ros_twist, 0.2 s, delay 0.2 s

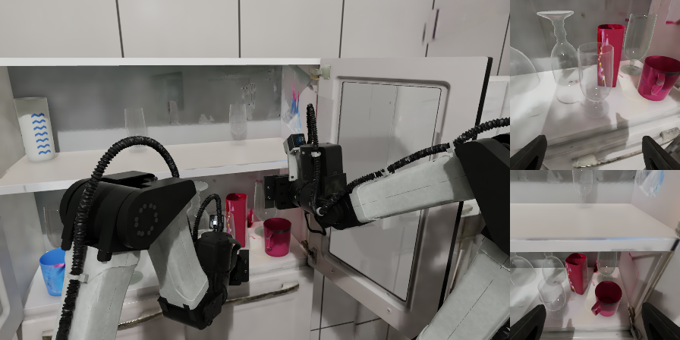R 412 -157 262, 98 4 -17, 4 -100 0, 88. L 421 -8 98, 95 -23 -21, -24 -97 0, 87. Camera -268 93 528, 92 -25 -31, -26 -97 0

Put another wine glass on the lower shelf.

right_twist: {linear: {x: 0.000, y: 0.000, z: 0.000}, angular: {x: 0.00, y: 0.00, z: 0.00}}
right_gripper: {position: 0.088}
left_twist: {linear: {x: 0.000, y: 0.000, z: -0.002}, angular: {x: 0.00, y: 0.00, z: 0.00}}
left_gripper: {position: 0.088}
